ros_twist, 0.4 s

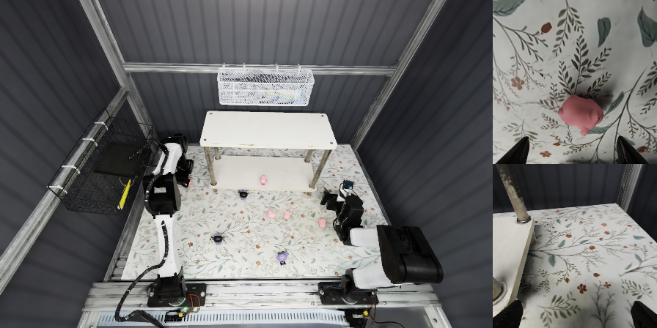R 371 -340 96, 94 -15 -31, -16 -99 0, 94. L 472 338 56, 1 -2 -100, 100 -4 1, 75. Camera -118 70 885, 64 -1 -77, -1 -100 1

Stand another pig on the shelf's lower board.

right_twist: {linear: {x: 0.000, y: 0.000, z: 0.000}, angular: {x: 0.00, y: 0.00, z: 0.00}}
right_gripper: {position: 0.094}
left_twist: {linear: {x: 0.022, y: 0.005, z: -0.017}, angular: {x: 0.01, y: 0.01, z: 0.07}}
left_gripper: {position: 0.076}
